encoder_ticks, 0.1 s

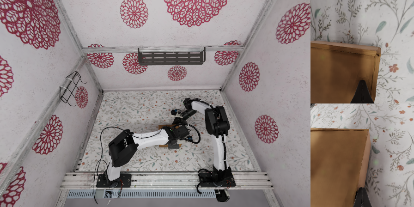R joints 14 131 95 -62 -51 -86, 361 -82 45, -26 73 -63, 97 19 -17, 0. L joints -63 112 81 -41 -10 26, 217 -68 63, 30 -19 -94, -95 -6 -29, 0. Camera -126 41 891, 63 1 -78, -1 -100 -2
2203,3539,3127,1339,1463,1065,0,1331,3320,2965,1583,1935,2342,0

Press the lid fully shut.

2203,3539,3127,1339,1463,1065,0,1329,3306,2978,1574,1938,2345,0
